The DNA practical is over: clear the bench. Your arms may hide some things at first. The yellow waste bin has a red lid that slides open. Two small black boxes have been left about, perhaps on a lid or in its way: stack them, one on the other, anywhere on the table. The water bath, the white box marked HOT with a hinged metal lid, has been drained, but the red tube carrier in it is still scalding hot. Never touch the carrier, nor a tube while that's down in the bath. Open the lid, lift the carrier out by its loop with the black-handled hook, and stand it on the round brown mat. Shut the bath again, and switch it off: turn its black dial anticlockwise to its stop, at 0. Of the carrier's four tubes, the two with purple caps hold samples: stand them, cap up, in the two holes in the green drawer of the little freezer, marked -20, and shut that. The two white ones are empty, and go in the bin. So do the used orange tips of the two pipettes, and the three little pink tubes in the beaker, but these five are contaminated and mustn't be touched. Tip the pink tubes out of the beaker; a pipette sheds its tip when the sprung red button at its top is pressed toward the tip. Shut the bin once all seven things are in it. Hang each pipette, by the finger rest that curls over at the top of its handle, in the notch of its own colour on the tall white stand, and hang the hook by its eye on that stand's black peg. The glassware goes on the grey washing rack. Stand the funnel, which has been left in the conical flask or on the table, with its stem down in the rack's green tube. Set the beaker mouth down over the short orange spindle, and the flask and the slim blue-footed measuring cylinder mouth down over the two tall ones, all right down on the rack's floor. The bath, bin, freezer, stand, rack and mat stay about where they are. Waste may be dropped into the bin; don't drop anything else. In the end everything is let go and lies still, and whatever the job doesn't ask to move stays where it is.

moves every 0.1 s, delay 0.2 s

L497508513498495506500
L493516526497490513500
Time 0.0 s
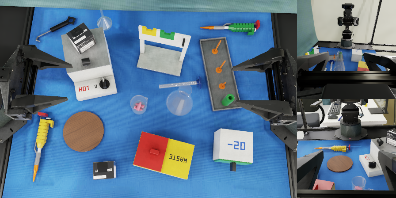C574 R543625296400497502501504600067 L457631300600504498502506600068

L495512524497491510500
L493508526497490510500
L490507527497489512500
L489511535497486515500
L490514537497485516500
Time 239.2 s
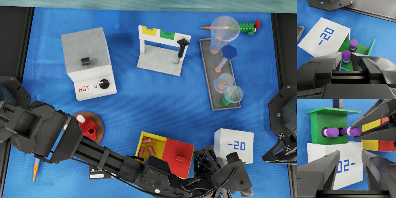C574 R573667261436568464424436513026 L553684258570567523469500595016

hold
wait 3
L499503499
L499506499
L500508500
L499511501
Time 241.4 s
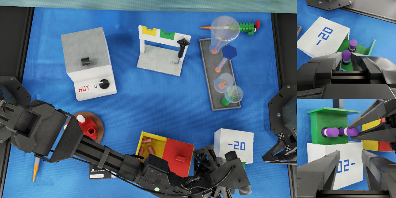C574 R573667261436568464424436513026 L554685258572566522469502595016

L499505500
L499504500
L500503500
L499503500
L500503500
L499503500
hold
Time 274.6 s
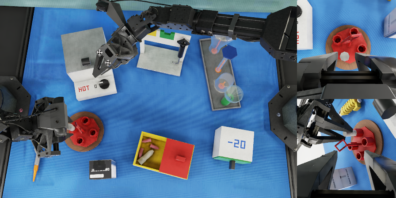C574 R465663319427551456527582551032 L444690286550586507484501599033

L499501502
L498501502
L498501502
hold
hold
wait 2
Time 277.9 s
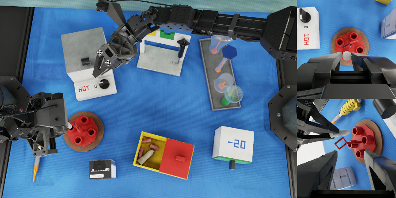C574 R465663319427551456527582551032 L444681287544589509484498599017

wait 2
L496489500
L492477500501501502490
L499473487502505505490
L507476474503509508490
L509483472503508508490
L516491474504508507490
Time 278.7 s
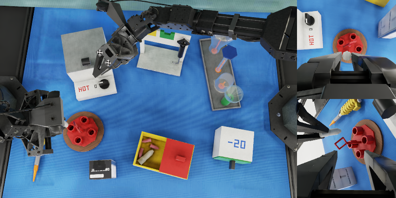C574 R465663319427551456527582551032 L443673285542590510487495599017

L526495475505509505490
L531497475506510505490
L535497481507509504490
L538498487507509502490
L541499493508508501490
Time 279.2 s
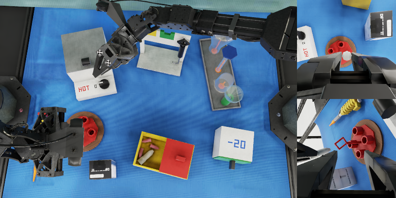C574 R465663319427551456527582551032 L453669275535593512502486599017

L528499498505505501490
L528499499505505501490
L533500498506506501490
L540500497507507501490
L528499499505504500490
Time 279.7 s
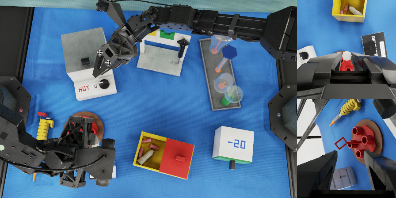C574 R465663319427551456527582551032 L468669271534593517514477596017

L528499498505504500490
L533498496506506501490
L540498495507508501490
L527497497504505500490
L528498498504505500490
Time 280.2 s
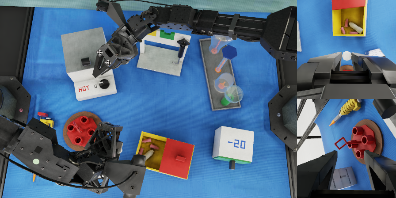C574 R465663319427551456527582551032 L482671269534591523525468591017

L534498497506507500490
L538498498507507499490
L526496499504504499490
L516504500503503500490
L512509499503503501490
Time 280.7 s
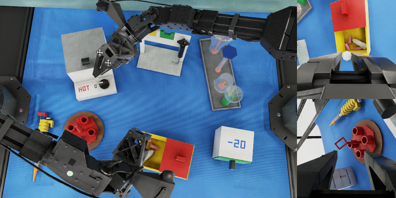C574 R465663319427551456527582551032 L496672267535590527535461585017

L511512500504503501490
L508507499502502500490
L505504499
L503504499
L502503500
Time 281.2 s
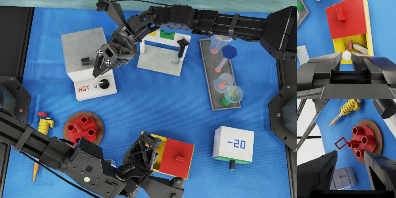C574 R465663319427551456527582551032 L500678267533589530540457581017

L501504501
L500504501
L499506502
L499506502
L498503502
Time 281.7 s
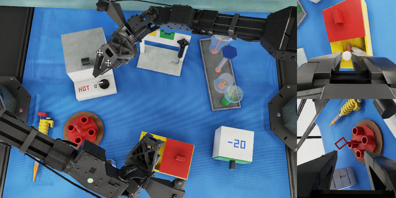C574 R465663319427551456527582551032 L501681266534589530540457581017

L498500502
L498498502
L498498502
L498497502
L498498502
L499496501
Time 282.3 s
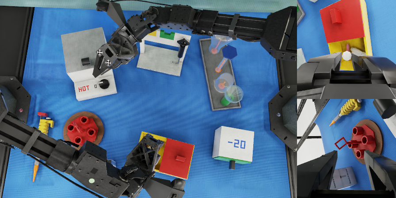C574 R465663319427551456527582551032 L501683266534589530540457581017

L499496501
L500495500
L500495500
L501495499
L500497500
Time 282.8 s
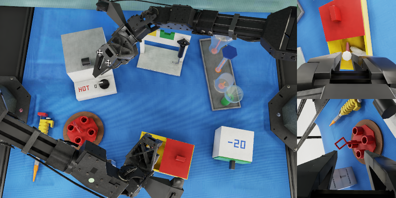C574 R465663319427551456527582551032 L501683267534589530540457581017

hold
hold
hold
hold
hold
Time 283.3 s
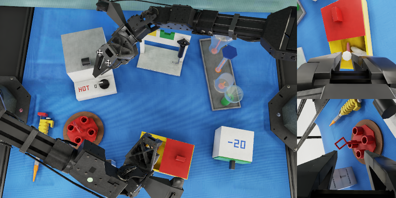C574 R465663319427551456527582551032 L501682267535589530539457581017

L500500500500500500517
L500500500501500501517
L500500500500500500514
hold
hold
hold
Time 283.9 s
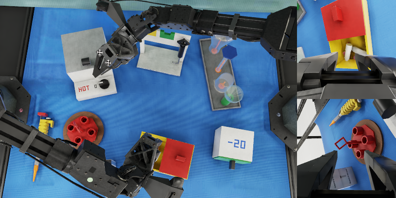C574 R465663319427551456527582551032 L501682267534589530539457581032

hold
R513489502497507496500 L497491497
R525478504494513491500 L493482494
R532473509493515489500 L494484494
R533477514494515490500 L497490492
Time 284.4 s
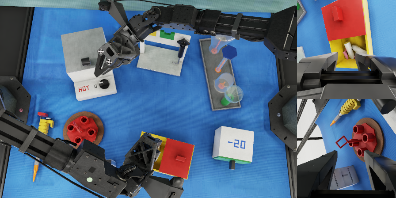C574 R467661319426553458532582547032 L500681267534589531539457582032

R527487516495512492500 L499496493
R527490519495512492500 L500497494
R530492521493513490500 L501497494
R527494520494511491500 L501497494
R528496523494511491514 L501497494
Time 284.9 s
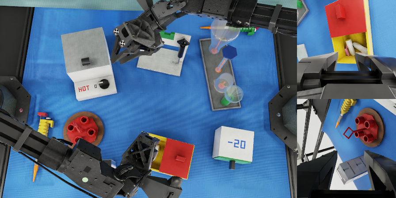C574 R480650323426558467551581529032 L499679267534589531538457582032

R531498524493513491514 L500498497
R528500521494511492508 L500499498
R530502523494512491500
R532505523493513490500
R528506521494512491500
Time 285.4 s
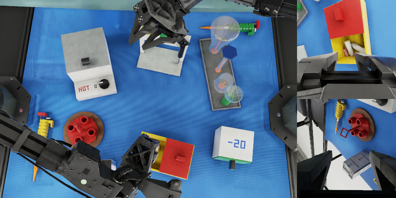C574 R492645332427563474563577511045 L499678266534589530539457582032

R529507522494512491500
R532510522493514490500
R528510519494512491500
R530511520494513491500
R533513519493514489500
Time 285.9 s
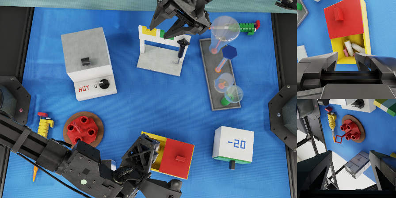C574 R505644340431569481572569490045 L499678265534589530539457582032

R529513518495512491500
R531515518495512490500
R534516519494514489500
R530515517494512490500
R531515518494513491500
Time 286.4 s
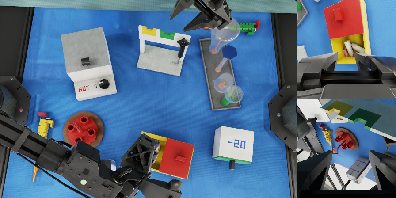C574 R519646347436576488575559471045 L499678265534589530539457582032

R534516517494514490500
R531515516495513490500
R533516516495513490500
R536517515494515489500
R531516514494513490500
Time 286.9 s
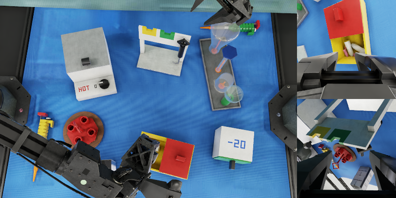C574 R532648353443582495574548452045 L499678265534589530539457582032

R532517514494513490500
R535519514494515489500
R530518512494513490500
R531519513494514490500
R535521513493516489500
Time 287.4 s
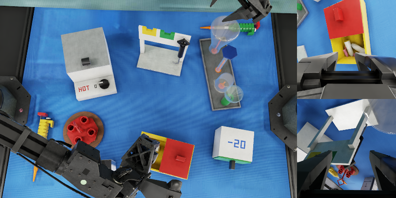C574 R546651358453588500567535434045 L499678265534589530539457582032

R529519511494512491500
R530522512494513490500
R532525512493517489500
R525522510494513491500
R525527511494514491500
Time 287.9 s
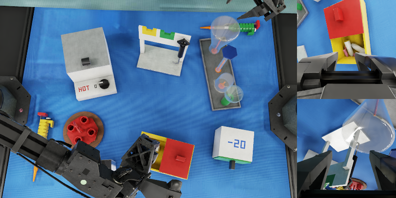C574 R559655362463593503554524420045 L499678265534589530539457582032

R527534513492517490500
R521530511493513492500
R519535512493513492500
R519542513493516491500
R516539511493514492500
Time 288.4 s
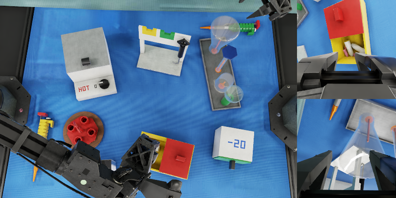C574 R568661367472596504538515409045 L499678265534589530539457582032

R514541511494513492500
R512545511494514492500
R511546511494514492500
R510543509494512493500
R508539506495509493500
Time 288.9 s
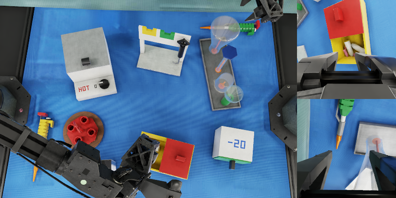C574 R573673372481598504518508402045 L499678265534589530539457582032

R507535504495507494500
R506531502495506495500
R505528500496505495500
R505525500496504495500
R504524499496503496500
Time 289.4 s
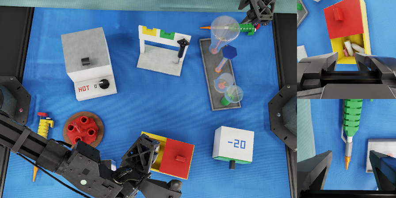C574 R574683375486599504505505400045 L499678265534589530539457582032

R504523498496503496500
R504522499496503496500
R504522498496502496500
R503519497496501496500
R502516497497501497500
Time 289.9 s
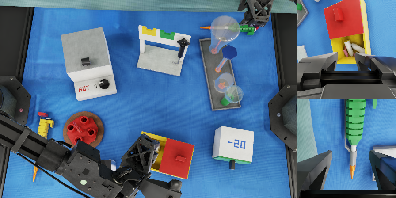C574 R575687377488599504500504400046 L499678265534589530539457582032

R502514497497500497500
R502514497497500497500
R502513496496500497500
R502513496496500498500
R501510497498499498500
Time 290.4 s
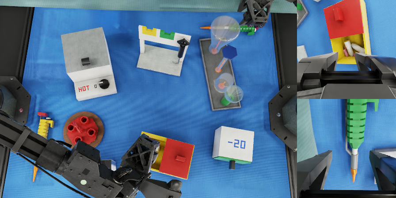C574 R576688377490599504499503400046 L499678265534589530539457582032

R501505499
R500503498
hold
hold
hold
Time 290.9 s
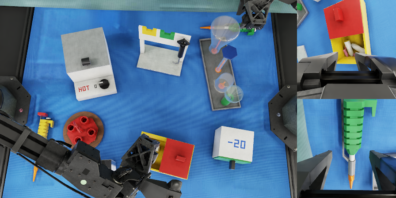C574 R576691376491600501500501400046 L499678265534589530539457582032

hold
R500508499
R499514498
R499511499
R499511499
R499511499
R499511500
R500507501
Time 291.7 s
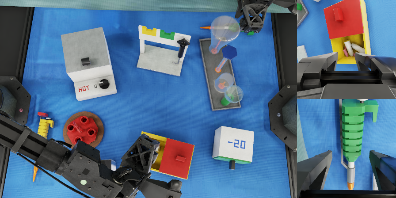C574 R575696376492600501500501400046 L499678265534589530539457582032

R500507501
R500508502
R501509502
R502508503
R502507503
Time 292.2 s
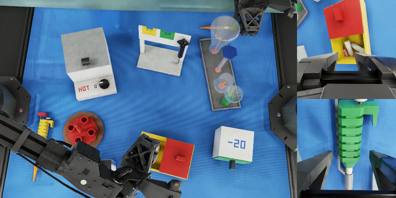C574 R574699375492600500500500400046 L499678265534589530539457582032

R502504504
R503501504
R503500505
R503500505
R503500504
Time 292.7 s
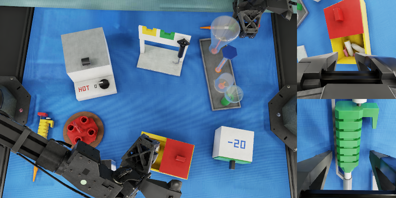C574 R574701374492600500500500400046 L499678265534589530539457582032

R503500504
R503500504
R503500504
R503500504
R503500504
R503500504
R503500504
R503500504
R503500501
R502500497
R502499497500501501460
R501498497500501501460
R501497498500501500468
R502498499500500500475
R501498498500500500475
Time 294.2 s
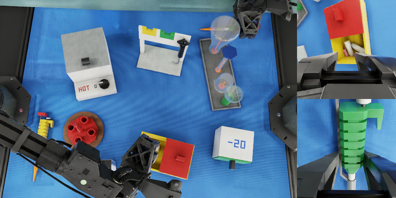C574 R574702374491600501500501400025 L499678265534589530539457582032

R501498498500500500475
R501489497 L488498492503507501500
R501482495 L476496484506514501500
R500482496 L475495483506513501500
R501472498503502502490 L473482493506516500512
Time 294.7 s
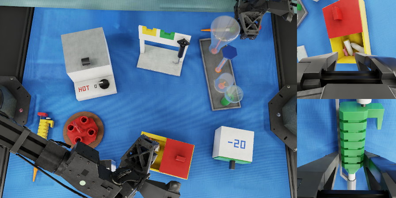C574 R575701373492600500500500400025 L497678265535589531542456579032

R502462499506503503490 L470472506507518500512
R505446501512505506490 L473463518509520499507
R507438502516505508490 L477463523509520499500
R504442503516502508490 L484470524508518498500
R500450502514498506490 L489477525507514497500
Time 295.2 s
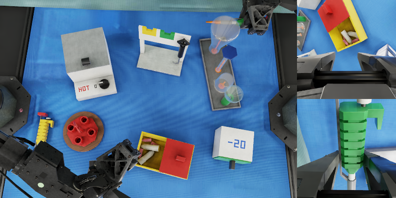C574 R576685372488599510496509400025 L486669264543585530562448559043

R496456501513496505490 L493481527507512497500
R496471501509496503490 L496489521505507499500
R487475501507490501490 L497487528507509498500
R477473501507483499490 L496483536509514497500
R470472502507480499490 L494477541510515495500
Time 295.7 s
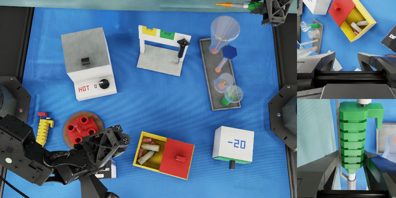C574 R577667372480594527496527404025 L482659273552581527571441538043

R468475503507480499490 L493477541509514494500
R473482503505484499490 L493483531507511495500
R471487501504483498490 L499494527508512495500
R467488499504480497490 L504502524509515495500
R463489493504478497490 L504506518507510497500
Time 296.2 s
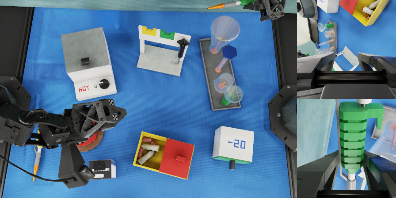C574 R567658371475593528522533408025 L481648287565572524571431513043

R462489489504477498490 L501505511503504499500
R464490485504477498490 L499506504
R464490482505477499490 L499506502
R465490478505477499490 L499506502
R466491475505477500490 L499506502
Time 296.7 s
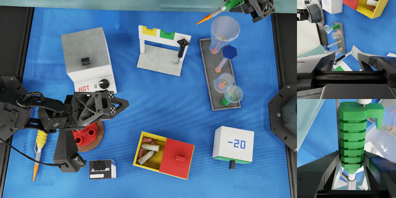C574 R554655366471593523552535422025 L482648292571567521569427500043

R467491473505476501490 L499506502
R469490472506477501490 L500504502
R470489470507477502490 L500503501
R470489469507477503490 L500503500
R471490469507477503490 L500502501
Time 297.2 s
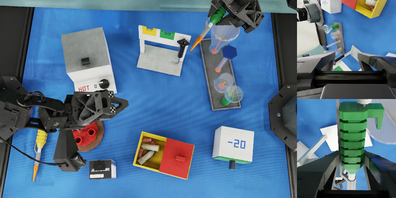C574 R541654354466593517576537447025 L482649292571568521569428500043

R472492469507478503490
R472493469508478503490
R472494468508477503490
R472495468508477504490
R472497468508478504490
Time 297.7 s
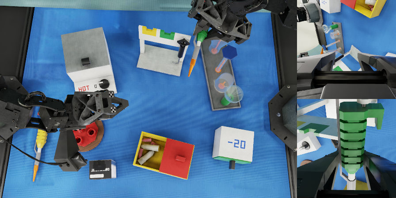C574 R530652340459590513588543479025 L482649292570568521569428500043

R471499468508478504490
R471502467508478503490
R471504467508478503490
R470504467508478504490
R470505466509478505490
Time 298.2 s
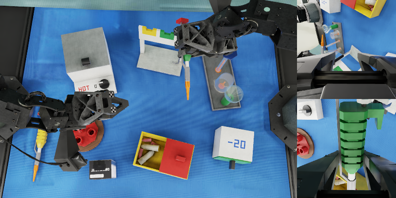C574 R520652326452587509587546514025 L482649292570568521569428501043

R470505464509478505490
R471506463509479505490
R472507464509479505490
R479503475506486505490
R479504475506486505490
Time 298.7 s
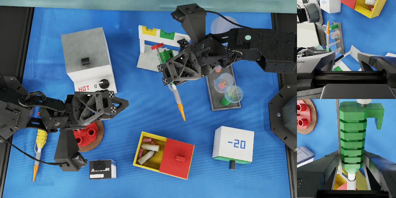C574 R509655311447585503575546547025 L482649292570568521569428500043

R477505471507484506490
R481505476506487505490
R481504474505487505490
R482504476506487505490
R482504476506487505490
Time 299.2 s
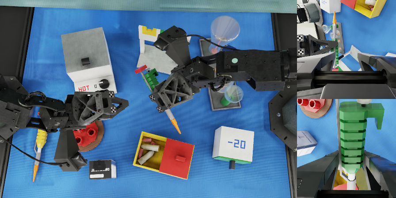C574 R503659301442582499561544566025 L482649292570568521569428500043

R485500481504491505490
R486499484503493505490
R486498487503493505490
R487499486503493504490
R488498486503494504490
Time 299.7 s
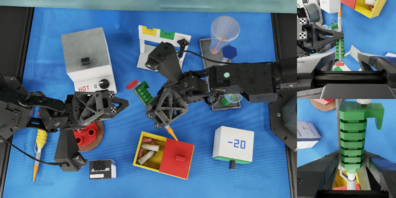C574 R499661294440580496549542576025 L482649292570568521569428500043

R488497488502495504490
R487496488502495505490
R488496489502495505490
R488495488502495505490
R490495491502496504490
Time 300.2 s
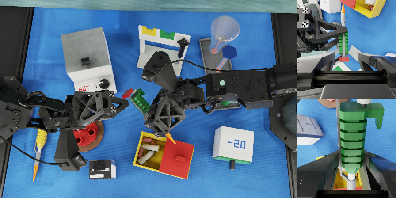C574 R497663290438578494543540581025 L482649292570568521569428500043

R491495493501497503490
R492495496501498502490
R492494496
R492494496
R492494496
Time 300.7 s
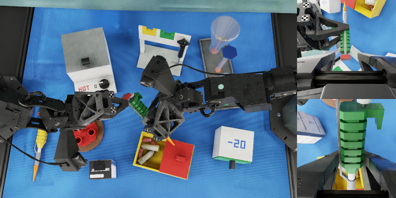C574 R496664288438578493540539583025 L482649292570568521569428500043

R494494497
R496496498
R498498499
hold
hold
